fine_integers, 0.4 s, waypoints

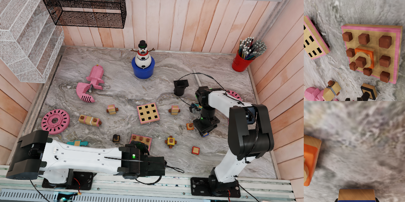R 235 -281 17, -24 -13 -96, 50 -87 -1, 30. L 119 20 106, 58 -1 -81, -78 27 -57, 7. Camera -91 -30 853, 50 1 -86, 4 -100 2
23516,-28101,1747,29495,7849,-4121,3034,11946,2027,10613,-15740,20717,-5184,664

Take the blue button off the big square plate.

23525,-28002,1545,29499,7837,-4090,1842,12195,2251,10587,-16064,20526,-5251,4620
